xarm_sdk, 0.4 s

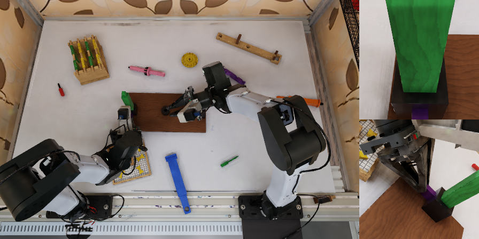R 299 10 102, -21 93 -31, 71 36 61, 22. L 288 157 33, 88 -1 -48, -1 -100 0, 9. Camera 7 -18 856, 33 0 -94, 0 -100 0
right.set_servo_cartesian([299.2, 10.3, 101.7, 117.1, -47.1, 172.2])
right.set_gripper_position(178)
left.set_servo_cartesian([287.9, 156.7, 33.2, -179.9, -61.3, -0.6])
left.set_gripper_position(77)

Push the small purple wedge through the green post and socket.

right.set_servo_cartesian([298.8, 5.5, 104.1, 117.3, -47.7, 170.2])
right.set_gripper_position(182)
left.set_servo_cartesian([291.9, 154.5, 41.0, -183.1, -62.8, 2.5])
left.set_gripper_position(188)
